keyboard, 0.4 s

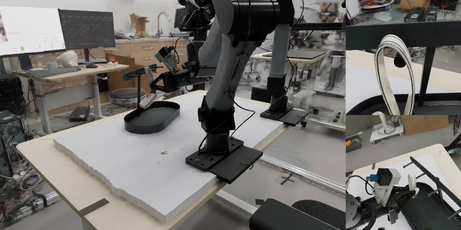R 45 -8 955, -65 37 -66, -61 26 75, 33. L -68 184 821, -89 28 36, 38 3 93, 11. Camera 327, 0 34 94, 100 0 0

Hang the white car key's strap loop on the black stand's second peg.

L> a2 x11
